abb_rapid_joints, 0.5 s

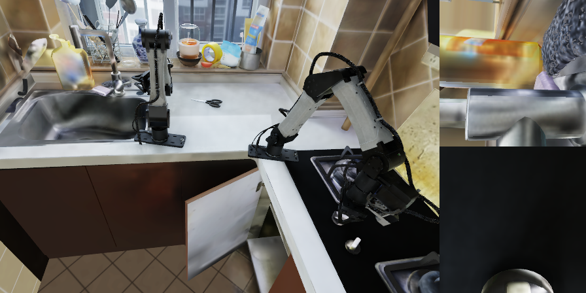R joints -145 109 76 -58 0 -35, -278 -424 38, 2 1 -100, -94 34 -1, 46. L joints 11 111 26 70 -61 70, 312 438 83, 30 95 -12, 8 -16 -98, 31. Camera -760 -41 663, 76 3 -65, 11 -99 8
T_ROB_R: MoveAbsJ [-145.2,108.9,75.6,-57.7,0.0,-35.2], vmax, fine, tool0;
T_ROB_R: g_MoveTo 46.5;
T_ROB_L: MoveAbsJ [10.7,110.7,25.8,70.0,-61.1,69.7], vmax, fine, tool0;
T_ROB_L: g_MoveTo 31.5;

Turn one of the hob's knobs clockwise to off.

T_ROB_R: g_MoveTo 45.4;
T_ROB_L: MoveAbsJ [5.0,104.0,22.7,62.2,-69.2,64.5], vmax, fine, tool0;
